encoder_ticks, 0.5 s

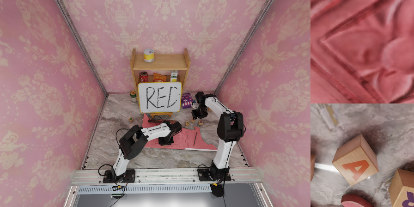R joints 6 116 94 -68 0 -7, 382 -269 85, -2 0 -100, 21 -98 0, 53. L joints -56 118 83 -60 0 -61, 198 4 35, -4 6 -100, 8 -99 -6, 28. Camera -92 69 894, 62 0 -79, -1 -100 -1
2111,3367,3116,1272,2049,1969,53,1406,3389,2994,1367,2051,1351,28

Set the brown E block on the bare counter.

2357,3425,3254,1262,2054,1653,66,1609,3230,2910,1337,2042,1632,12
